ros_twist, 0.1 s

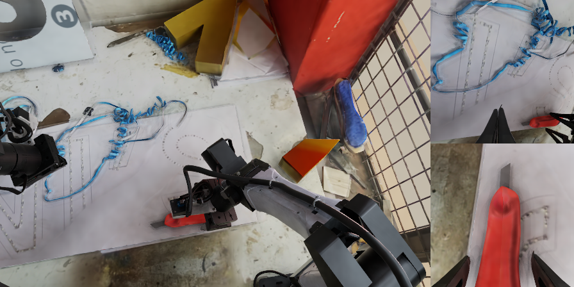R 198 -25 94, -8 54 -84, 99 13 0, 66. L 330 256 206, 24 -28 -93, 25 -91 34, 0. Camera 48 -37 873, 38 -6 -92, -15 -99 0

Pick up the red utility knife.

right_twist: {linear: {x: 0.001, y: -0.005, z: 0.002}, angular: {x: 0.00, y: 0.00, z: 0.00}}
right_gripper: {position: 0.066}
left_twist: {linear: {x: 0.000, y: 0.000, z: 0.000}, angular: {x: 0.00, y: 0.00, z: 0.00}}
left_gripper: {position: 0.000}
